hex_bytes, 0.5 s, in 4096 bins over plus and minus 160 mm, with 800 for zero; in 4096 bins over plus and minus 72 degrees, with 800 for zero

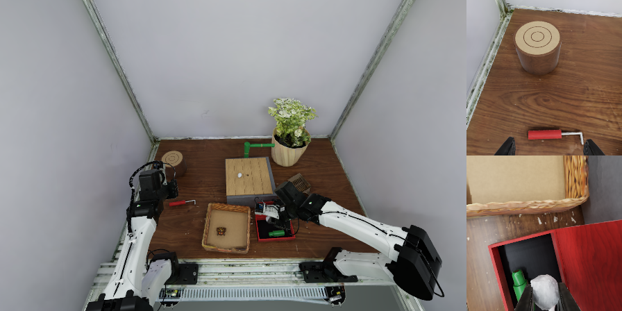R 150 765 304, -41 89 18, 17 -12 98, 23. L -281 671 414, -9 64 76, 99 0 12, 60. Camera 873, -1 76 65, 100 1 0

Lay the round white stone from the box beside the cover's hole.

B7BD525EB7167EF985E7E800800800800800800598
